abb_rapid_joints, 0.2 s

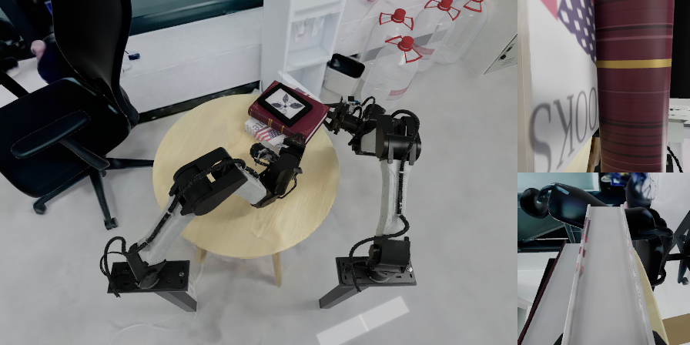R joints -7 154 84 68 -65 89, 557 -223 24, 52 85 -2, -3 0 -100, 40. L joints -57 133 67 50 -32 -96, 382 -113 58, 89 -39 -23, 19 -13 97, 88. Camera -181 39 899, 49 -3 -87, -3 -100 2
T_ROB_R: MoveAbsJ [-6.6,153.8,84.3,67.6,-65.1,89.5], vmax, fine, tool0;
T_ROB_R: g_MoveTo 39.9;
T_ROB_L: MoveAbsJ [-57.1,132.8,66.9,50.3,-32.2,-96.0], vmax, fine, tool0;
T_ROB_L: g_MoveTo 88.4;

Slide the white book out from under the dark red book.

T_ROB_R: MoveAbsJ [-6.9,153.7,84.4,66.9,-65.4,89.6], vmax, fine, tool0;
T_ROB_R: g_MoveTo 0.0;
T_ROB_L: MoveAbsJ [-58.0,131.1,66.7,49.3,-32.4,-97.5], vmax, fine, tool0;
T_ROB_L: g_MoveTo 89.5;
